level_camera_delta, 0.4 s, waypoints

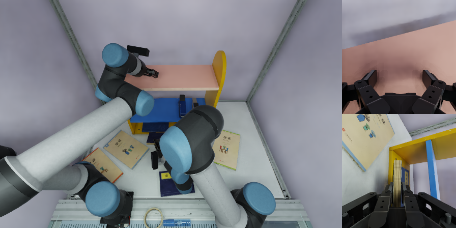R -97 795 446, -47 40 78, 0 -89 46, 13. L -121 466 651, 23 73 65, 94 0 -33, 78. Camera 898, -1 77 64, 100 1 0

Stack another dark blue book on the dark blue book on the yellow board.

R469508509504500500487 L500510498498500501501
